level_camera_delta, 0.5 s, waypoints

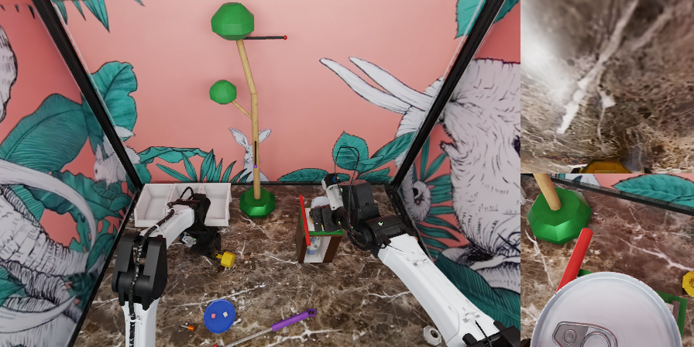R 188 626 461, -22 67 71, 96 -1 30, 91. L -169 850 443, 32 94 -10, 33 -1 94, 33. Camera 882, -1 71 70, 100 1 0

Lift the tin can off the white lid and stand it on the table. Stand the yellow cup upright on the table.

R497520510500499499500 L503505498500502500499
